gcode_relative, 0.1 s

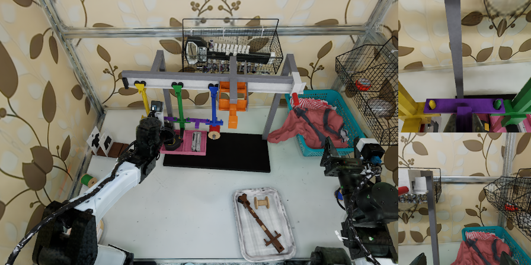R 259 -326 364, 98 -7 17, -7 -100 0, 68. L 439 187 251, 93 -10 -35, -11 -99 -1, 14. Camera -115 49 881, 62 2 -78, 0 -100 -2

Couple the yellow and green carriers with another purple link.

T2 G91 G1 X-0.1 Y2.0 Z-0.1 A0.0 B0.0 C0.0 S0.0
